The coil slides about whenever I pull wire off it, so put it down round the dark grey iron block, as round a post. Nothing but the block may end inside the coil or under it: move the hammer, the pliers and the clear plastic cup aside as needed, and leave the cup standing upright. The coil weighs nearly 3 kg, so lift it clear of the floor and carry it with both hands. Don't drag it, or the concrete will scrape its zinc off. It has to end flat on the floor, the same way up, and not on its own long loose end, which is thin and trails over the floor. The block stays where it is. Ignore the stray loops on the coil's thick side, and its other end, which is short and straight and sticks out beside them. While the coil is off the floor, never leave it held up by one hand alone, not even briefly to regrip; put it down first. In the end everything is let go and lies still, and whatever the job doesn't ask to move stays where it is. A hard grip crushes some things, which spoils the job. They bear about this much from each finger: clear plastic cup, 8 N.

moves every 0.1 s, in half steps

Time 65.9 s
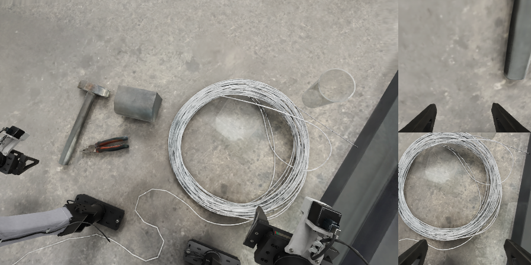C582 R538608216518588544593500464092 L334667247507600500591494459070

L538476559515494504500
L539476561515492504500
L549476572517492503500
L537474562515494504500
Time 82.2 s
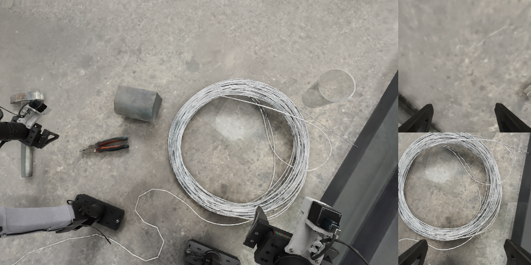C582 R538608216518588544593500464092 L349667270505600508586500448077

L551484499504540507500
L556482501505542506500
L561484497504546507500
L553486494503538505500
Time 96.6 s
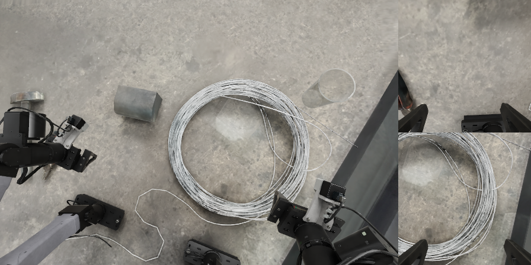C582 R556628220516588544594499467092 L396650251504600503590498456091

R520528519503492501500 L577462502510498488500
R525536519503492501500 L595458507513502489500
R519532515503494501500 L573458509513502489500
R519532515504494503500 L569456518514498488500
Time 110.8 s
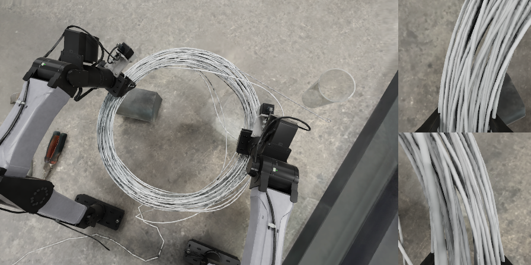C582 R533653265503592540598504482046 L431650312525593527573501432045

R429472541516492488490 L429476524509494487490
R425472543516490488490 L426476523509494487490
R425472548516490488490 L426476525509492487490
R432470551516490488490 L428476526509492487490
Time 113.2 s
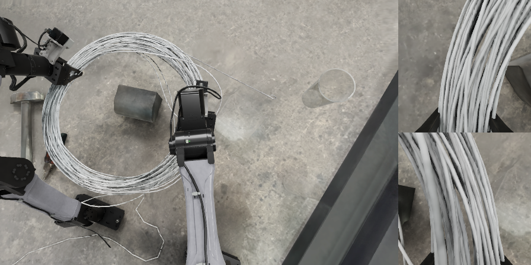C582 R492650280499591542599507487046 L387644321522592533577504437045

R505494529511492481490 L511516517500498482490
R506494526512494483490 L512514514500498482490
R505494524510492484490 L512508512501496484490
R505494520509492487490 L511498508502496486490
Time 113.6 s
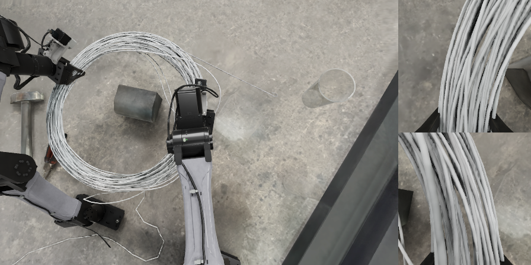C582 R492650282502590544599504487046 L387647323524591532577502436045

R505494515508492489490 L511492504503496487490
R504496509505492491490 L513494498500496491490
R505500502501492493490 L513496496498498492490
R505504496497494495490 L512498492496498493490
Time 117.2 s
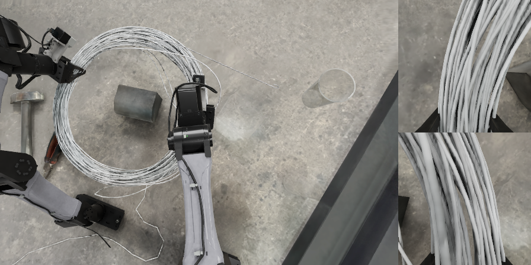C582 R493653287505588548600500491046 L387649325525591534578502437045

R499602543 L502604550499498494490
R501604542 L503614547496498493490
R502582535 L506594539498498492490
R501588538 L504598540498498492490
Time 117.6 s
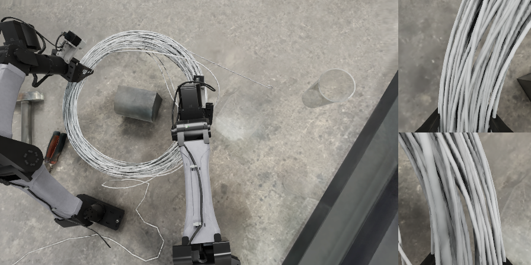C582 R492664291505589546600499491046 L387660330525591533578502437045

R503590538 L504598540498496492490
R502596537 L508602539501498493490
R503600534 L508604534501498493490
R503580525 L506584526501496493490
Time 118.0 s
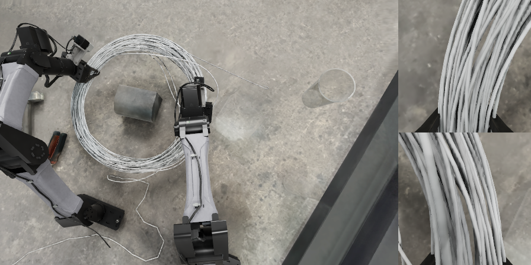C582 R492674294505589546600499491046 L387670333525591533577502437045

R504574518 L506578517498496492490
R505568515 L506570513498496492490
R505564515 L506566513501496493490
R504566513 L507568510500496491490
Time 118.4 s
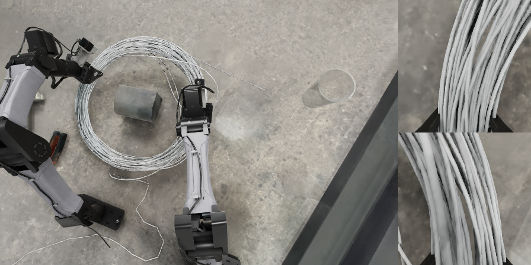C582 R492678295505588546600500491046 L387674334525591533577502437045

R503566510 L508568507498496492490
R502562508 L508564507498498492490
R502554508 L508556507498498492490
R504554507 L507556505498498492490
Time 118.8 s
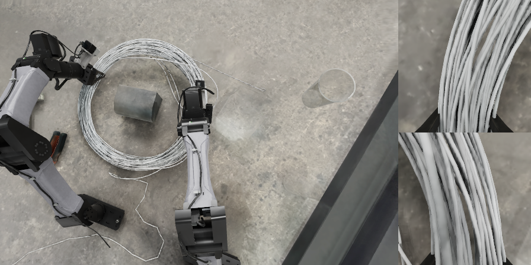C582 R493682295505588547600499491046 L387678335525591533577502437045

R504554507 L509556505498498492490
R503558505 L509560505498498492490
R503560505 L508562503498498492490
R503556505 L508558503496498493490
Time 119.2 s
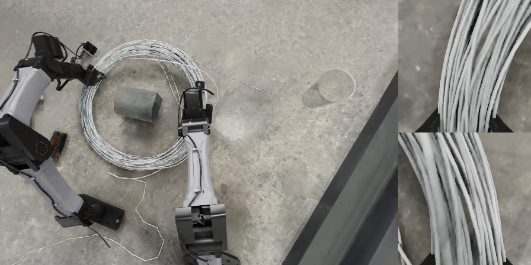C582 R493684296505588547600500491046 L387679335525591534577502437045

R503552505 L509554505498498492490
R503550505 L507550505498498492490
R503550505 L507550505498498492490
R503550505 L507550505498498492490
R503550505 L507550505498498492490
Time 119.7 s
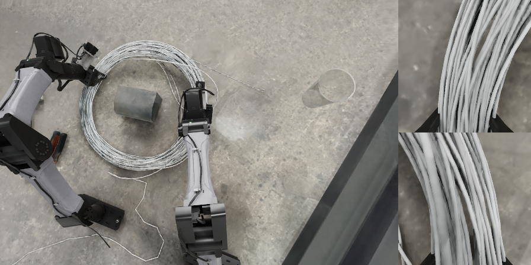C582 R493684296505588547600500491046 L387681335525591533578501437045

R503548505 L507544505499498494490
R502544504 L507530505
R499544503 L504524505
R499544503 L502524504
R501544502 L502524504
R501544502 L500524504
R499544503 L500524504
R499544503 L500524504
R499544503 L500524504
R501544502 L500524504
R499542503 L500524504
R499544503 L500524504
R500500500500500500490 L500500500500500500490
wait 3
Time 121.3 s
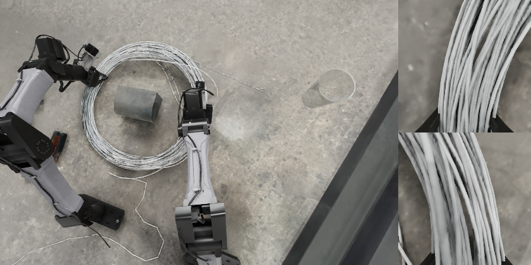C582 R493684296505588547600499491046 L387683335527591533578500438045

R500502500500500500540 L500502500500500500540
R500502500500500500540 L500502500500500500540
R502502499500504500532 L497506495498504505533
R518506491496518502500 L477542458483510524500
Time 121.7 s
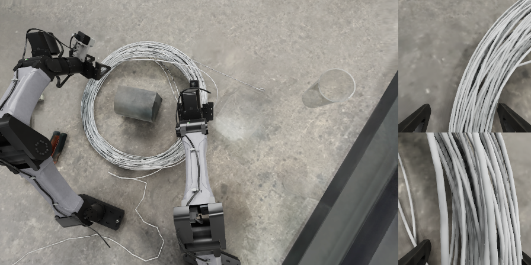C582 R489684297500587550600499501084 L391674343537581546582496442084

R528508489494522501500 L471570441473512531500
R529508490494522501500 L472578438471512532500
R523508489495522503500 L470576439471512532500
R521490479495520503500 L465556433473512531500
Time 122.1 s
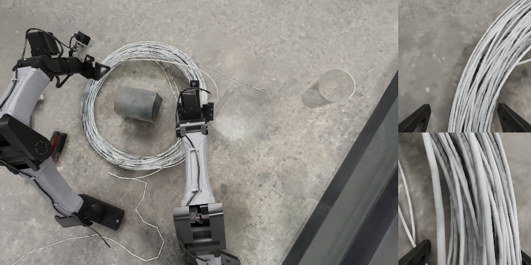C582 R489684297501587549600499498084 L391674342536582544581496442084

R515470468496516500500 L460532428475512530500
R510438453496512500500 L456492424479510526500
R505400446500508500500 L452446425485510523500
R500370446505508502500 L443410425491510522500
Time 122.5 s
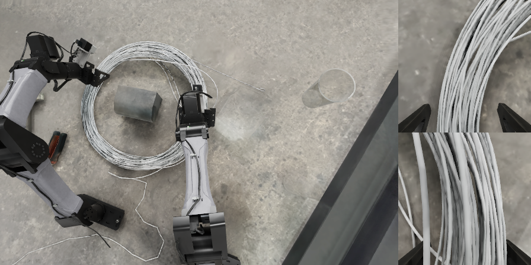C582 R491679290504589546600498495084 L389673334534586537580493441084

R499364443507506501500 L438396423495510522500
R499380425503506501500 L446404408493510521500
R495398409 L456418392489510519500
R495410395496504500500 L467432378486512516500
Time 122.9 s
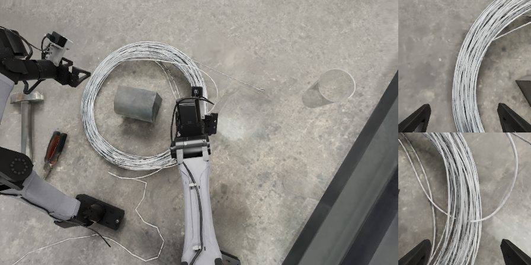C582 R492660281504587549600499493084 L382654326531586541581498442084

R495410391 L473438373483512515500
R497422403 L477450384485512514500
R499434420 L481462398486512512500
R499462447 L487486424486514512500
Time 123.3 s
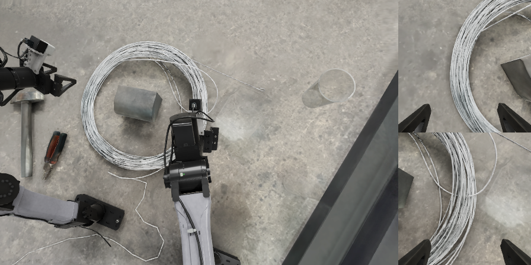C582 R492648269504587550600499493084 L379643315530586541582500442084

R498486465494504501500 L492506444485514510500
R497498477494504501500 L494520456485514510500
R496498482 L496520460486512512500
R496494487 L493518463487512511500
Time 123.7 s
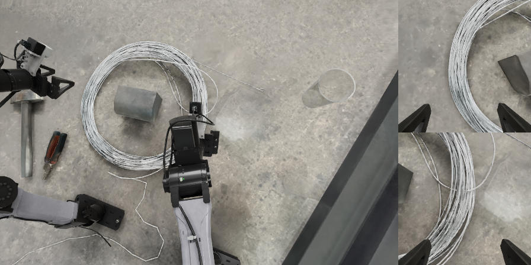C582 R492648267505588548600499493084 L379642313530587540581499442084

R497494488 L493518463487512511500
R496492491 L493514468489510510500
R499492494 L492512475492508511500
R500490496 L491506482495506509500
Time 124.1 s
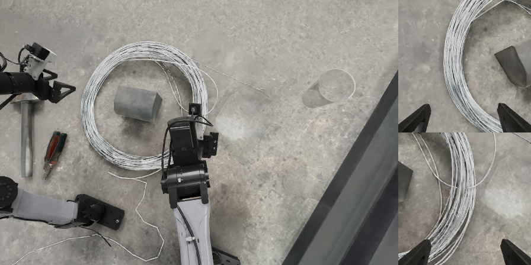C582 R491648265505588546600499492084 L379644310530589535579497439084

R501492497 L491502491497504508500
R500496500 L494496496
L496496500
L499494503
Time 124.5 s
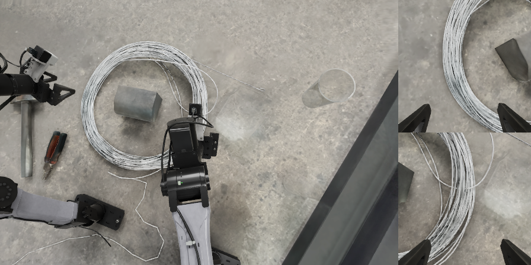C582 R491646265505588547600499491084 L378645308528590533578499437084

L500494504
L500494504
L500496504
L500496504
L500496504
L500496504
L500496504
L500496504
L500498504
L500496504
L500498504
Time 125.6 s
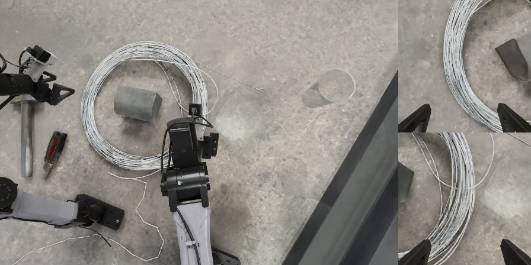C582 R491646265505588547600499491084 L378644308528590533578499437084

L500498504
hold
hold
hold
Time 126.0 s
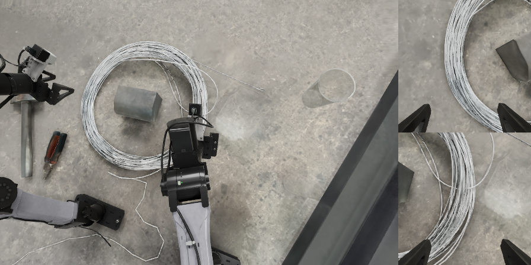C582 R491646265505588547600499491084 L378644308528590534578500437084

hold
hold
hold
hold
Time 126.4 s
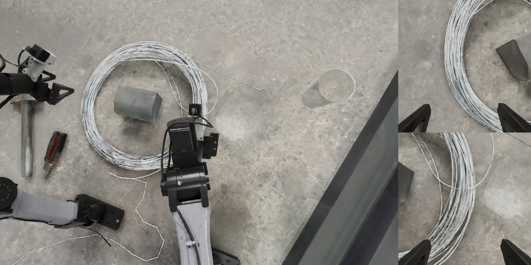C582 R491646265505588547600499491084 L378644308528590534578500437084

done
